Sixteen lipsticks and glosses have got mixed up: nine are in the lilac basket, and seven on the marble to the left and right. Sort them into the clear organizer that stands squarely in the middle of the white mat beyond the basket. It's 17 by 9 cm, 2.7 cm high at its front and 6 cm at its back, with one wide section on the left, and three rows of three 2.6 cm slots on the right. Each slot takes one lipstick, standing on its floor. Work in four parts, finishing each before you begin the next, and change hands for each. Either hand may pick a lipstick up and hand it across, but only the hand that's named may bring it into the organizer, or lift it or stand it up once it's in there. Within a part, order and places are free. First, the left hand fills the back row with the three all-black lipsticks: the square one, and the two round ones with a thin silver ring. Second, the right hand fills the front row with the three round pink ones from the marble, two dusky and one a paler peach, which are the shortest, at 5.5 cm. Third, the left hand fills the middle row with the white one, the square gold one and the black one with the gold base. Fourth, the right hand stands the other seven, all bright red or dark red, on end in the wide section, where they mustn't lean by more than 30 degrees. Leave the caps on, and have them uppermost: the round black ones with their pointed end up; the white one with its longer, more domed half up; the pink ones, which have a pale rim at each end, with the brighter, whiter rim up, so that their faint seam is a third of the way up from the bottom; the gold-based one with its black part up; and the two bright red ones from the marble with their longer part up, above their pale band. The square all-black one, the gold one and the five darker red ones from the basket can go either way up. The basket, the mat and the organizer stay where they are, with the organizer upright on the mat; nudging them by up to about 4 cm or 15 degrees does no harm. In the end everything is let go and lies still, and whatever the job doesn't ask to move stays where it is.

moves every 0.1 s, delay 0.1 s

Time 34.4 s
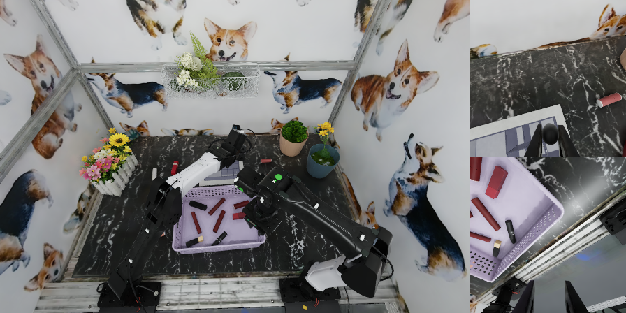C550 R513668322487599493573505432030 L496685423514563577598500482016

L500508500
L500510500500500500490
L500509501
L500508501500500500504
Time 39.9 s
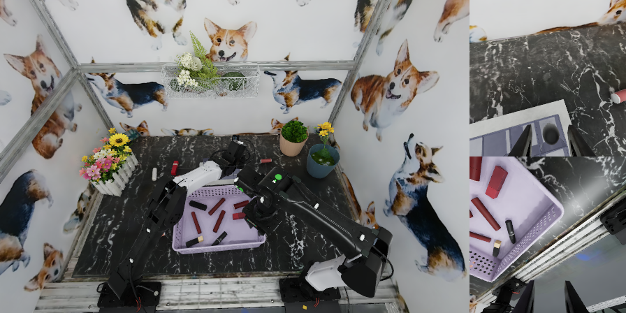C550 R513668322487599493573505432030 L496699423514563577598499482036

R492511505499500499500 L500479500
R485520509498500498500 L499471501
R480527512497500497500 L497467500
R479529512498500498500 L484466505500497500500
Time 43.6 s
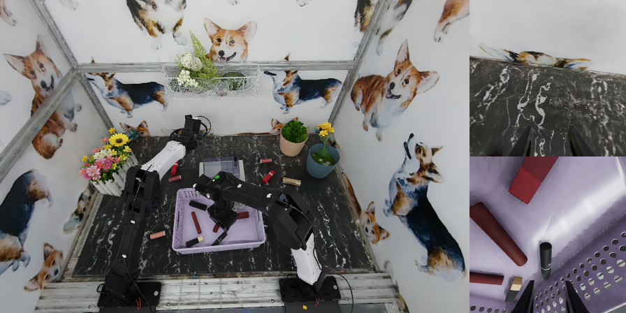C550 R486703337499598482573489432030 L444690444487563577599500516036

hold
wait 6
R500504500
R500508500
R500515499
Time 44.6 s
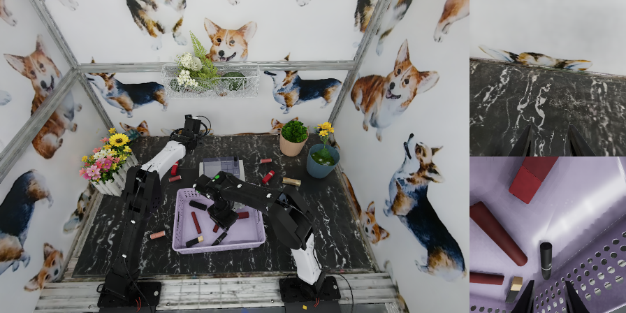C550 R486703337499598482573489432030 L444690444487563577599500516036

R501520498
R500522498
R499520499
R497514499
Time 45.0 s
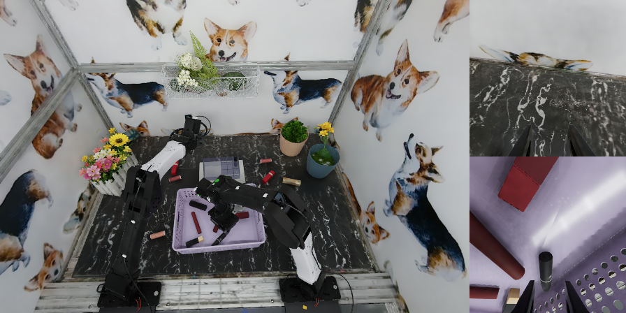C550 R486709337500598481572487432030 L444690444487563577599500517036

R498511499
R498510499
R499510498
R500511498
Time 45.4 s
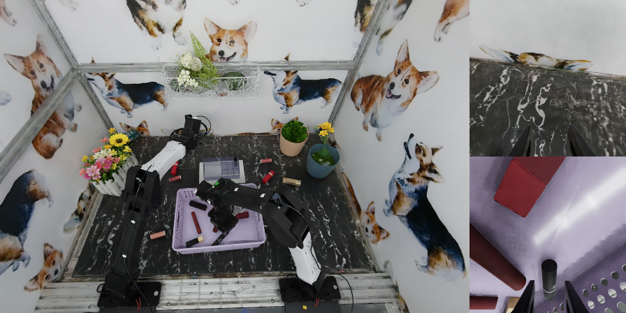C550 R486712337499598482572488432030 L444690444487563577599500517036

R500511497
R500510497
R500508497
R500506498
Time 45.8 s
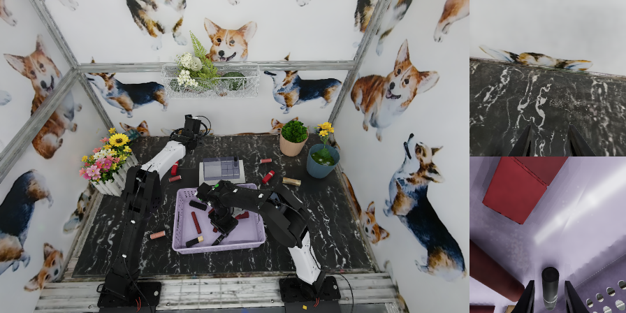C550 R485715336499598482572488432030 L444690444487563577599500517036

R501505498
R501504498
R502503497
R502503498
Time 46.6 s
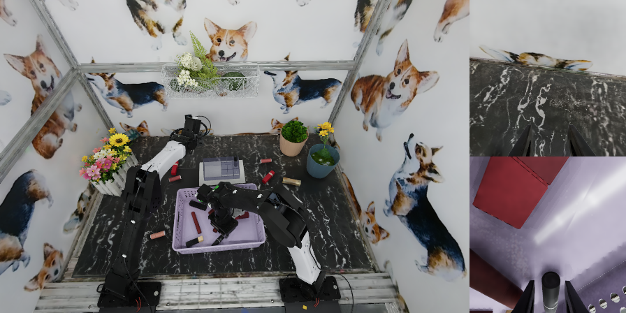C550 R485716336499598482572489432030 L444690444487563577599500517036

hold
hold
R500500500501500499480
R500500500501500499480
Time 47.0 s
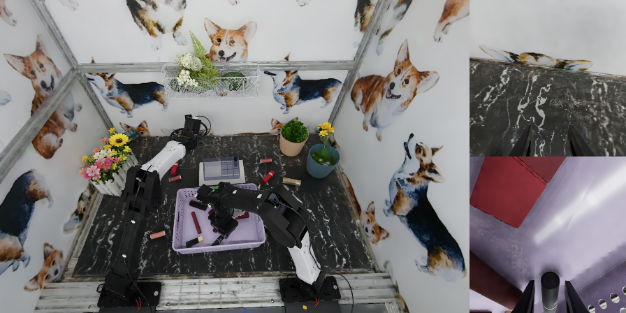C550 R485716336499598482572488432025 L444690444487563577599500517036

R500500500501500500489
R501500501501500500493
R501500501501499500493
R501500501501500500493
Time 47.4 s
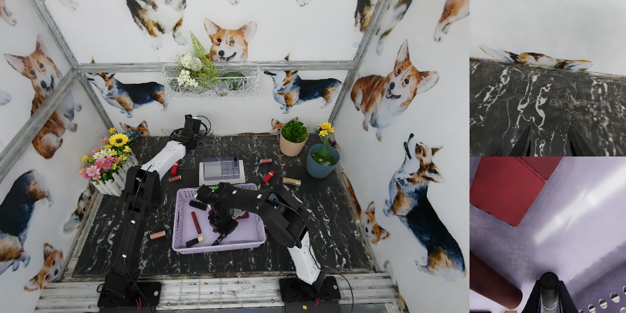C550 R485717336499598482572488432017 L444690444487563577599500517036

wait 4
R501496501 L500494498502503499500
R501493502 L500487497504506499500
R501484503 L501478490507511499500
R501475504 L503461484512516499500
R500464507500501504490 L507442478518520497500
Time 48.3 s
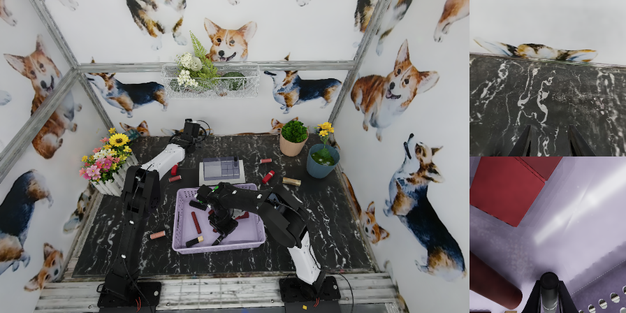C550 R486716336499598482572488432017 L442695441489565576599502512036

R498454510499502510490 L511431476524523495500
R497449513498503515490 L513435473525525495500
R495446517497504518490 L514445470525526496500
R490449520497503520490 L515454468524527497500
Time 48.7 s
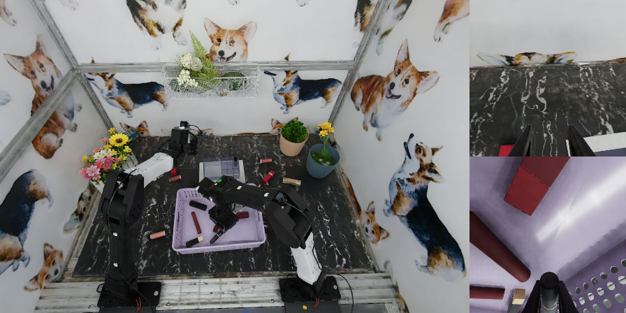C550 R485710338495598482571491431017 L442686433503556583600500497036

R487452521497502521490 L516459465523527497500
R486455522496501521490 L516458463524527497500
R485455523496501522490 L516457461525527496500
R484456525497502522490 L516457459525528496500
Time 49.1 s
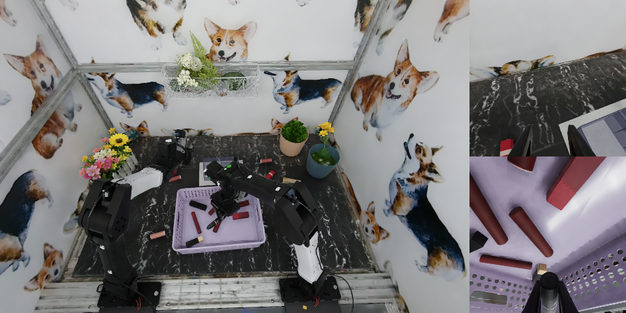C550 R482698347476595481568502426017 L443682420525542587596501472036

R484460525496501522490 L516458458525528497500
R483465525495501521490 L516461455525528497500
R482468527495501521490 L517463453524528497500
R482472528495501521490 L517465450524529498500
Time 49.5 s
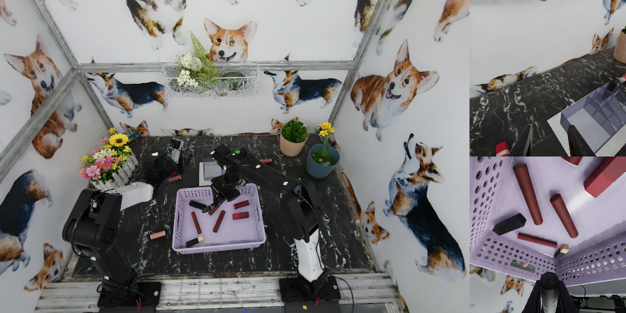C550 R478688357457588481563514424017 L444677408545527585588504452036

R482471528495501522490 L516466449524529498500
R481470530496501523490 L515468447524529498500
R481470531496501523490 L515470445524529498500
R481471531497501523490 L515472445523528499500
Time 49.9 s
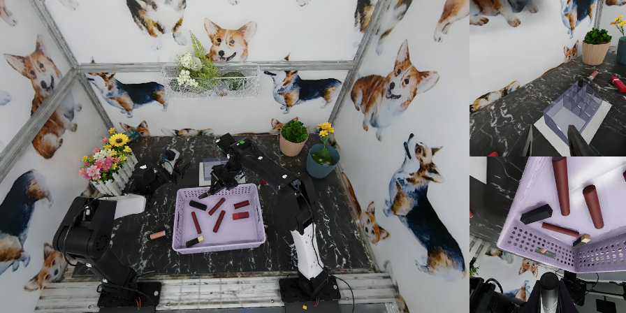C550 R474683366443579480557520420017 L446674396564512576575511435036

R481473529498501522490 L514474447522526499500
R484476524498501519490 L512475454519522499500
R485477522499501517490 L510478459517519500500
R487479520500500516490 L509481464515517500500
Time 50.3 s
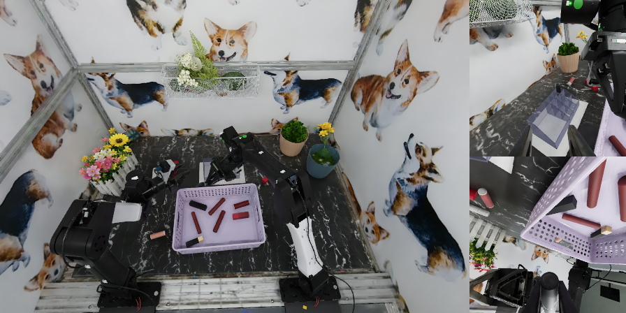C550 R470680374432570479552525418017 L448671385578501563561521424036

R489480518500500515490 L507484467513515500500
R491482516500500513490 L506487470510513500500
R492482513500500512490 L505491475507510500500
R493483513501500511490 L505494477505509500500
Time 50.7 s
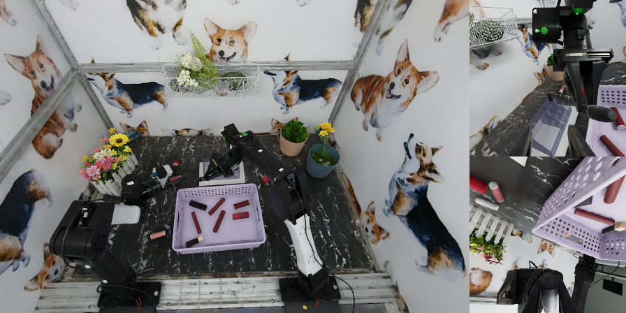C550 R468679378426564478548528417017 L450667379584495554553530420036

R493484513501500511490 L504495478504508500500
R494485514501500511490 L503496478504508500500
R494486515501501511490 L503497479504508500500
R495486513501500510490 L502497481503507500500
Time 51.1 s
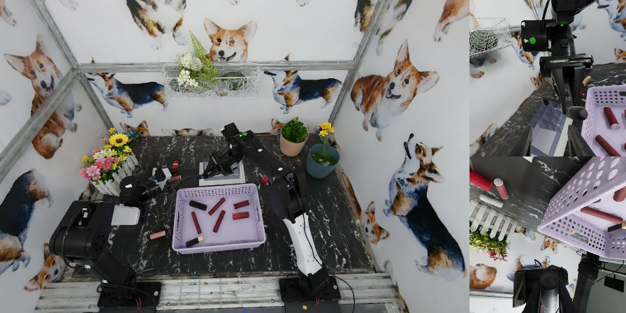C550 R467678380424561478547529416017 L450666376587492549548534419036

R495485510502500509490 L502499484501506500500
R496486508502499508490 L502501487499504500500
R497485507502499507490 L502502489498503500500
R497486506501499507490 L502503490498503500500
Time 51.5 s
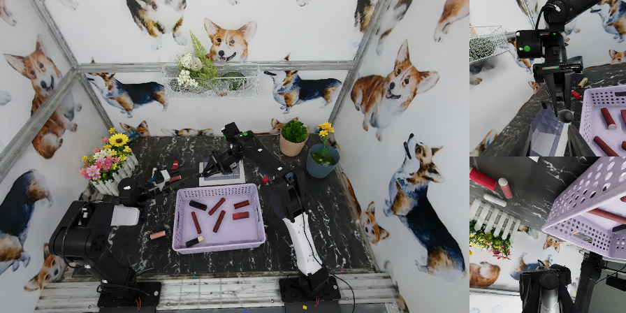C550 R466678381422559479545530416017 L451665374588491546546536419036

R498486506501499507490 L502503490498503500500
R499489504501499506490 L502501491
R499493503501500504490 L501498494
R499496501 L501496496
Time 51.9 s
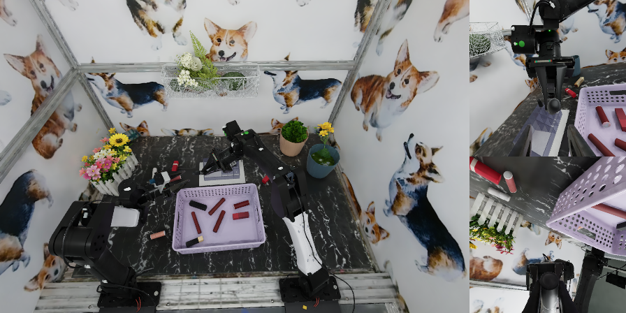C550 R466676383420556479544532416017 L451666372589492545544534417036

R499497500 L500496498
hold
hold
hold
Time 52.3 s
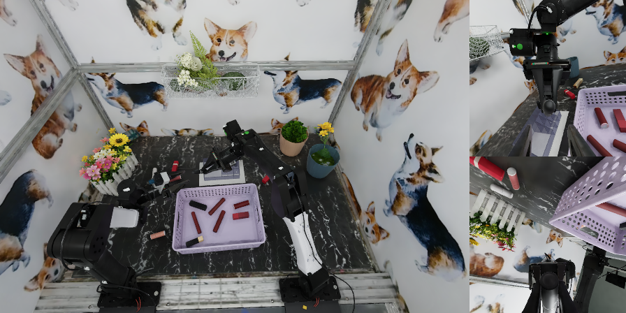C550 R465675383419554479544534417017 L451665371590492544544535417036

hold
L503501502
L507501502
L511501505
R500498499 L513500508
R500498500 L515500511
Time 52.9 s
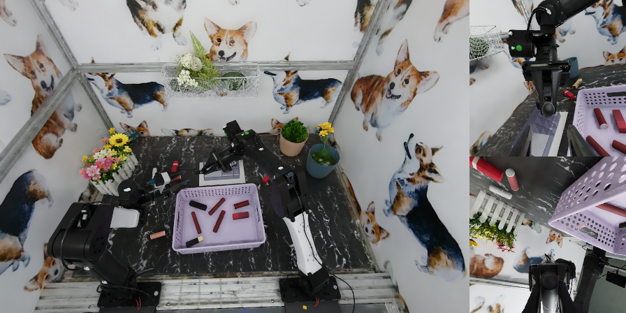C550 R465676383419554479544533416017 L452665371590491543543535417036

R500498500 L513500513
R501497500 L509502513
R500497500 L508505513
R500497500 L508505513
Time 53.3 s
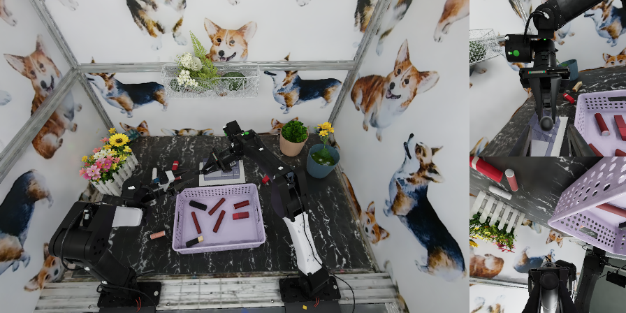C550 R465676383419554479544533416017 L456664372590491542543535417036

R500497500 L508505512
R501497500 L507504511
R501497501 L507504511
R500498500 L507504510
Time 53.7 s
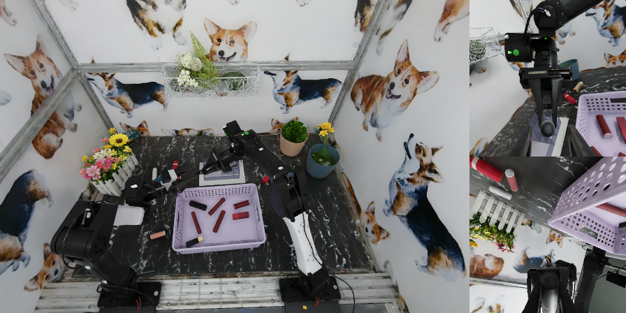C550 R465676383419554479543533416017 L457664373590491543543535417036

R500499500 L507504510
L506505509
L505505509
L504505509
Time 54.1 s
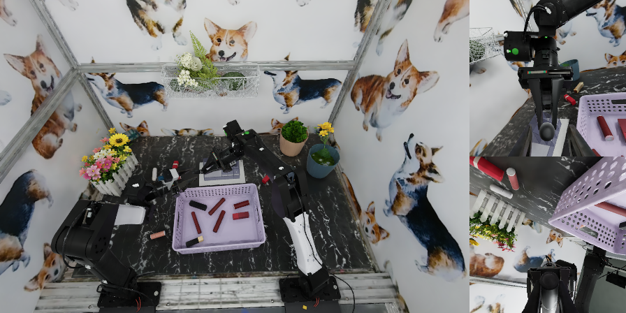C550 R466675383419554480543533416017 L459664374590491543543535417036

L504504509
L504504508
L504504507
L502504506
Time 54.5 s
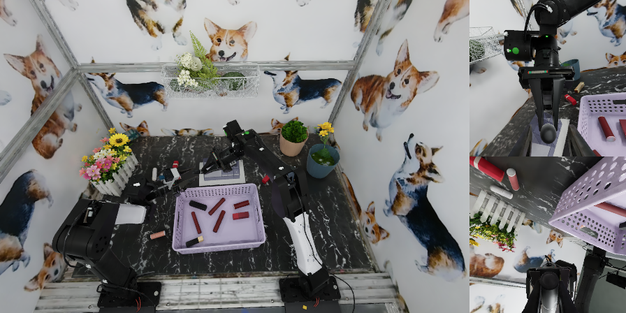C550 R466675383419555480543533416017 L459664375590491543544535417036

L501503504
L500501502
hold
hold
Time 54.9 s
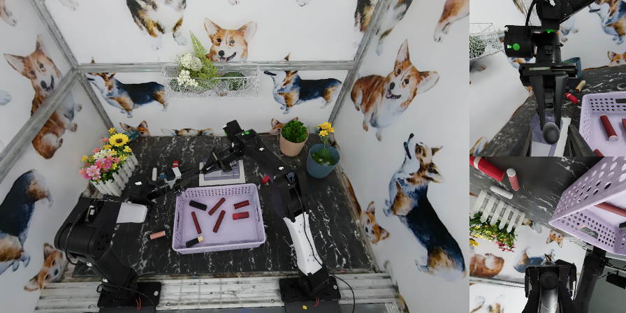C550 R466675383419555480543533416017 L459665376589492544544534417036

L500499500501501500473
L500500500501501500473
L500500499501501500487
L500499499501500500494
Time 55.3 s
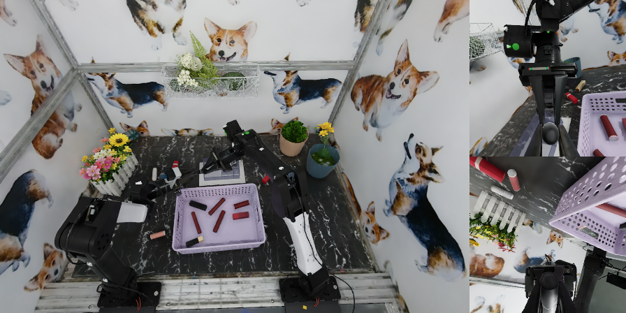C550 R466675383419555480543534416017 L460665376589492544544535417016

L500499499501500500494
L500499499501500500494
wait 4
R500500499500499500518
R500500499499499500518
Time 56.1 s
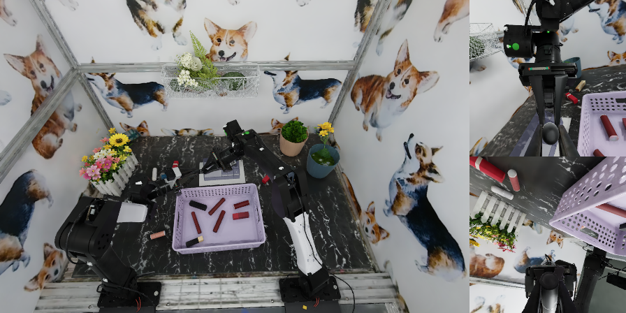C550 R466675383419555480543534416018 L460665376589492544544535417016

R500500499500499500514
hold
R499499501
R499499502
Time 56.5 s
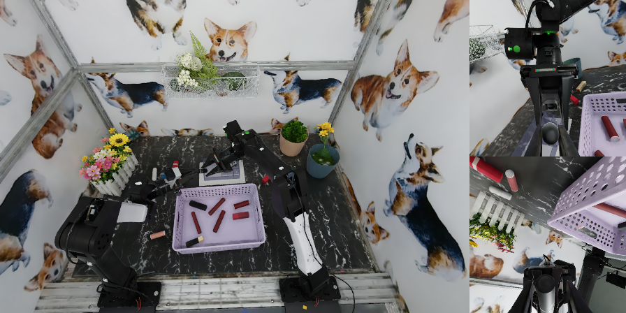C550 R466675383419555479544533416034 L460665376589491544544536418016

R499499502
hold
R502501501
R505501501
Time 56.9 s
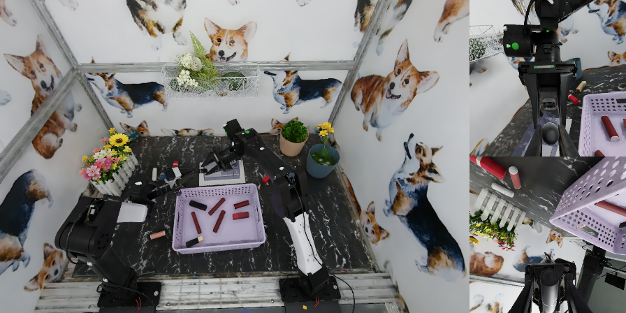C550 R466674383419555480544535417034 L460665376589491544544536418016

R511496502
R516492504
R523489502
R527488499
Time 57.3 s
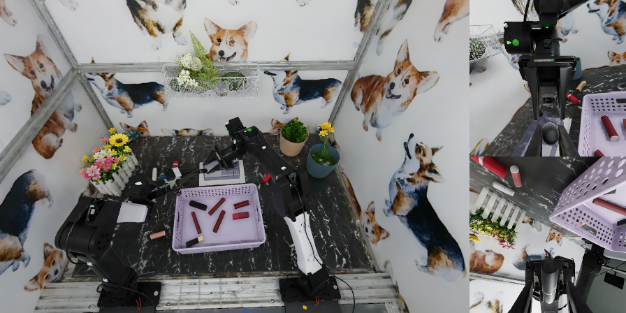C550 R468671384418554480544535417034 L460665376589491544544536418016

R532487489500500499500 L505501508496499501490
R534481482503499499500 L511501516492498501490
R535477475505499500500 L518499528487495503490
R534476473506499501500 L522496538485493504490
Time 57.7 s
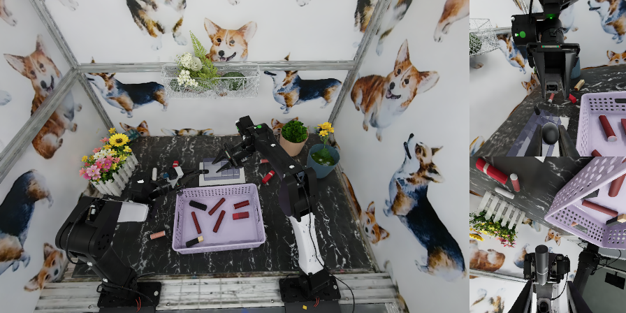C550 R478668382419555481543535417034 L462666378590494544544532416016

R524485479504499501500 L516499533487493504490
R521491481503499500500 L515503534484492505490
R520494481502499500500 L516508536482492507490
R520496481 L517506535483493507490
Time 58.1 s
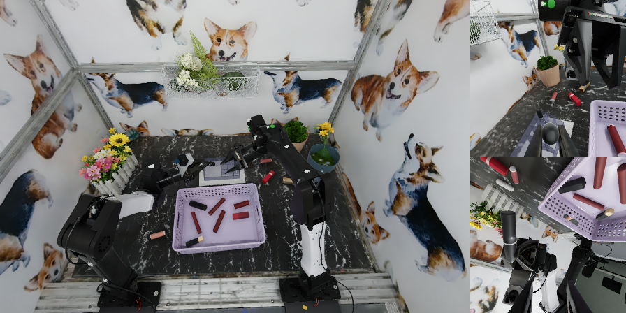C550 R486662376418555483543540419034 L468663387587502549547524415016

R522492479503500500500 L519508537482493509490
R523490476504499501500 L519513537479493511490
R520492477503499500500 L517513533481493510490
R521492476503499500500 L518515533481493512490
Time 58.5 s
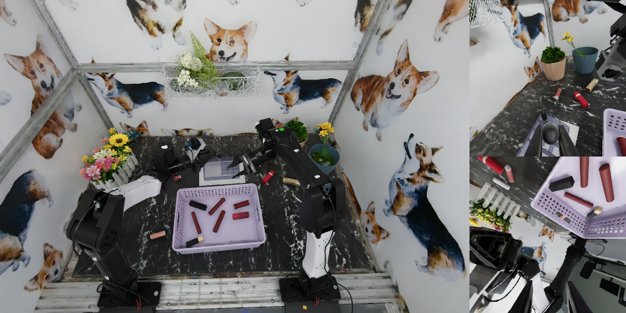C550 R493660370418556485543542420034 L475661399584515552551515415016

R522494474503499500500 L518518533480494514504
R520497476 L516516530483495512500
R521495475502500500500 L516519528482495514490
R521495473502500500500 L516524528481495516490
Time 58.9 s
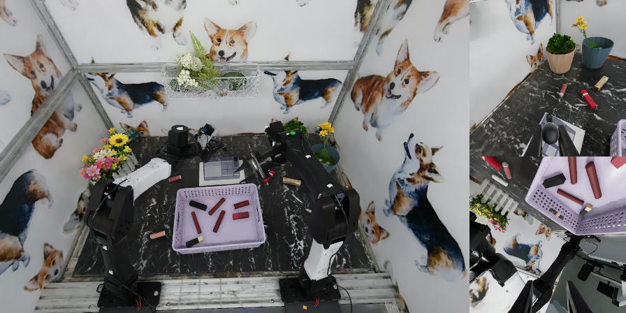C550 R499657364418556487543546422034 L482662410579531553554508416016

R519498475501500500500 L514521524484496514490
R519496475502499500500 L512529520484497515490
R518496476 L508536514483497516490
R518498476501499500500 L509534516485498515490
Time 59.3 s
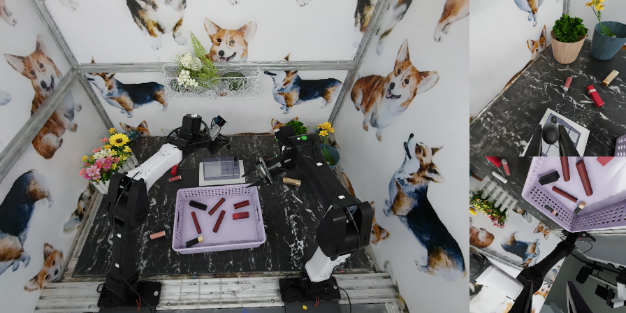C550 R505654357418556490543549424034 L488665419572548551556504417016

R513500481 L504528507488499512490
R511500482 L499525499491499508504
R511500484 L496519495493499505490
R512500484499499500500 L498512498497500502494
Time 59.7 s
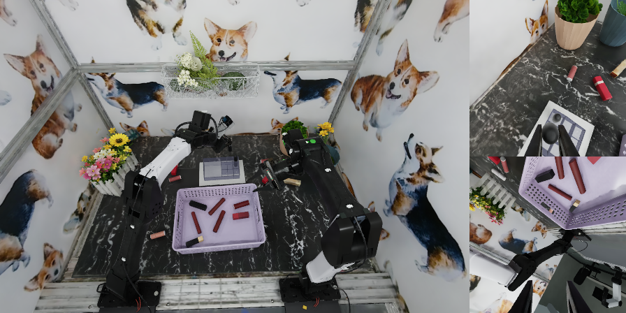C550 R509653353418556491543551426034 L490673422565560547557501418016

R511500484 L500510499498500501494
R507501486 L500509500499500501494
R506501488 L501508501
R507501489 L501506501
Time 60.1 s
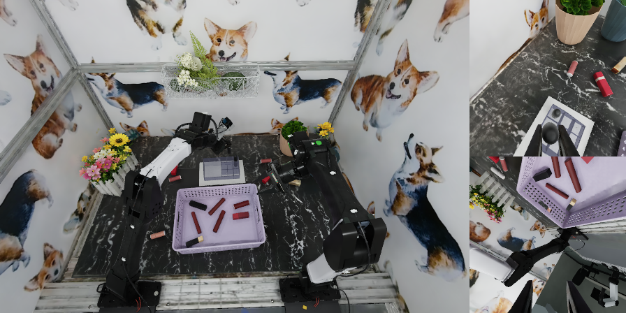C550 R512652350418556491544552427034 L489675422564562546558501418016

R508501489 L502506501
R508500488498500500500 L502505502
R506500488 L503501503
R504501490 L503498503
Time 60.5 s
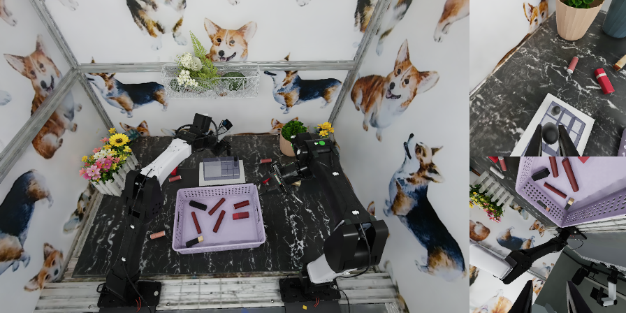C550 R514651348418556491544553427034 L489678421563563545558500418016

R502503492 L503498503
R501504494 L503498503
R501504495 L503499503
R501503495 L503499502
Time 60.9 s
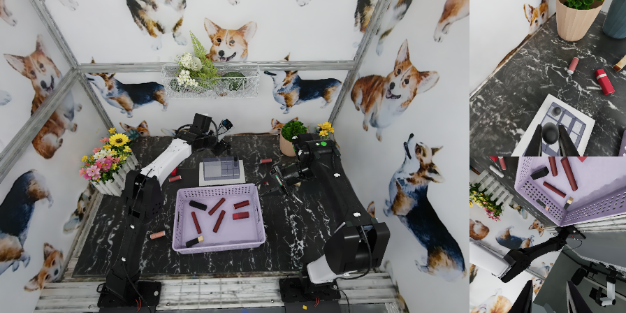C550 R515651347418556491544553427034 L489677421563563545558500418016

R501502496 L502500501
R501501497 L502501501
L501502500
L500503500
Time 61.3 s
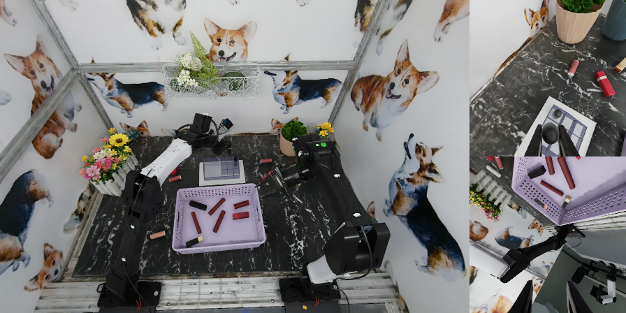C550 R515652346418556490544551426034 L490676422564562546558501418016

L500503500
L500503500
L500503500
hold
hold
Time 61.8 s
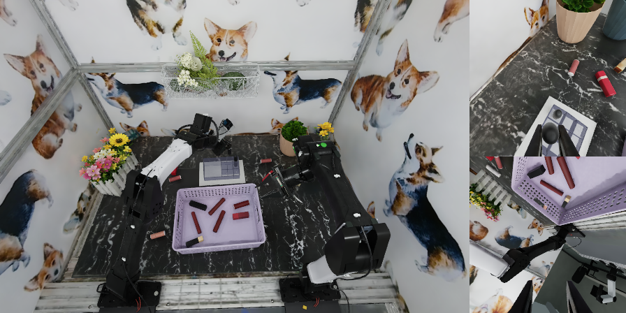C550 R515652346418556490544551426034 L490677422564562546558501418016

hold
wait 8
L500500499499500500490
L500502499
L500503499498500500490
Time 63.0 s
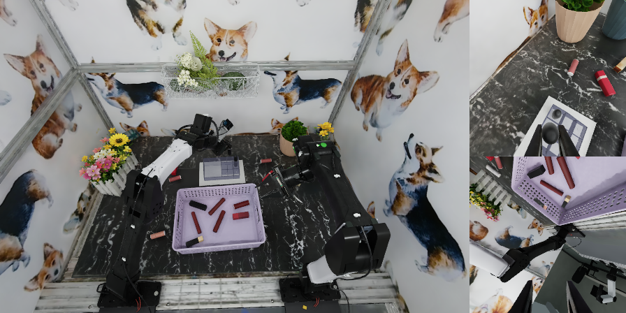C550 R515652346418556490544551426034 L490677422564562545557501418016

L500505500
L501506500
L501507500
L500507500499499500504
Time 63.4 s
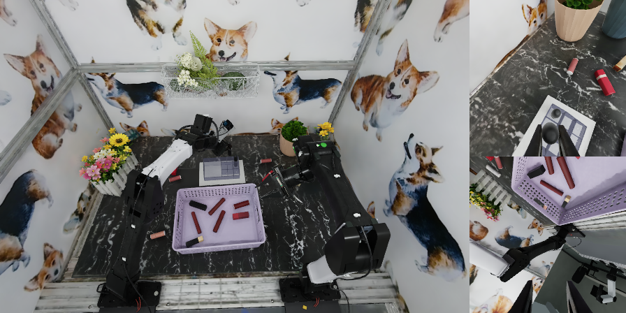C550 R515652346418556490544551426034 L490679422564562545557500418016

L500508500499499500490
L500510500499499500494
L500512500499499500494
L500512501499499500494
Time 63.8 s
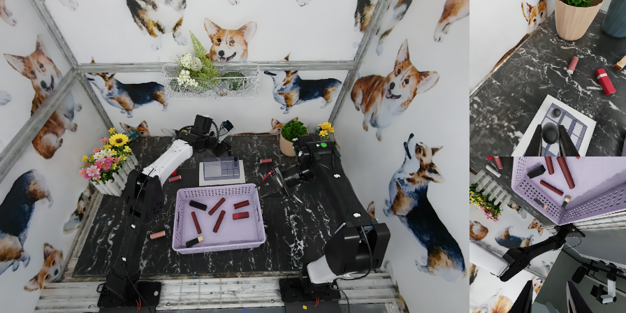C550 R515652346418556490544551426034 L490680422564563544557500418016

L500512501
L500513501
L500515501
L500512501
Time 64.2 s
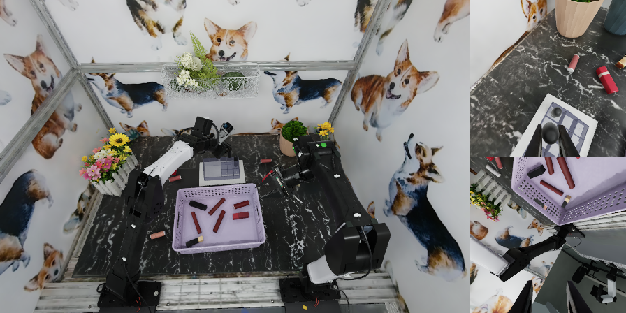C550 R515652346418556490544551426034 L490682422564563544557499418016

L500509502
L501511501
L500512501
L500513500
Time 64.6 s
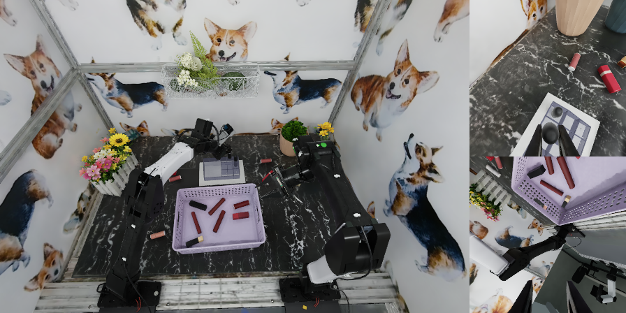C550 R515652346418556490544551426034 L490685422564563544557500418016

L500512501
L500512501
L500513501
L501513501
